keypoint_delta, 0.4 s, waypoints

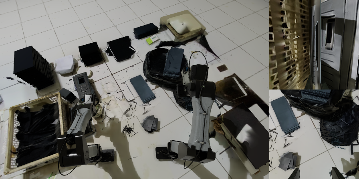R 246 669 377, -1 89 47, 100 -1 4, 49. L -381 885 294, -68 74 2, 71 65 27, 11. Camera 987, -2 87 50, 100 2 0

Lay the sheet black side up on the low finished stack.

R500500500495500500504500500 L522526510521520507479482491
